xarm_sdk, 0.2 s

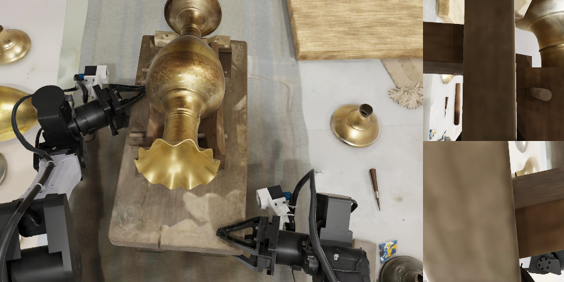R 188 -47 243, 20 97 -15, -21 -10 -97, 38. L 484 109 230, 47 -88 -3, 5 0 100, 31. Camera 4 -3 970, 45 -3 -89, -1 -100 3
right.set_servo_cartesian([187.6, -47.2, 243.1, -98.5, 10.2, -13.3])
right.set_gripper_position(352)
left.set_servo_cartesian([483.9, 108.6, 230.4, 91.6, 2.4, 27.9])
left.set_gripper_position(283)

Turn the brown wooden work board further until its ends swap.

right.set_servo_cartesian([184.8, -45.9, 248.4, -95.6, 3.7, -9.0])
right.set_gripper_position(0)
left.set_servo_cartesian([476.4, 108.9, 227.4, 92.0, 4.0, 29.0])
left.set_gripper_position(0)
